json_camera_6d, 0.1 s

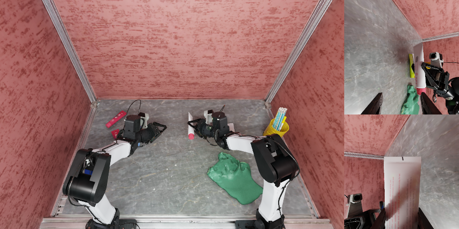R 101 59 964, -73 -17 66, 46 60 66, 36. L -51 79 915, 72 -15 68, 51 -56 -65, 50. Camera 898, 1 -64 -77
{"right": {"position": [0.101, 0.059, 0.964], "rotation": [0.507, -0.782, 0.363, 0.456, 0.600, 0.657], "gripper": 0.036}, "left": {"position": [-0.051, 0.079, 0.915], "rotation": [-0.477, -0.816, 0.326, 0.510, -0.559, -0.654], "gripper": 0.050}}

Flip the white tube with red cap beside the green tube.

{"right": {"position": [0.134, 0.057, 0.967], "rotation": [0.419, -0.874, 0.247, 0.677, 0.482, 0.556], "gripper": 0.000}, "left": {"position": [-0.087, 0.096, 0.928], "rotation": [-0.382, -0.880, 0.281, 0.717, -0.474, -0.511], "gripper": 0.051}}
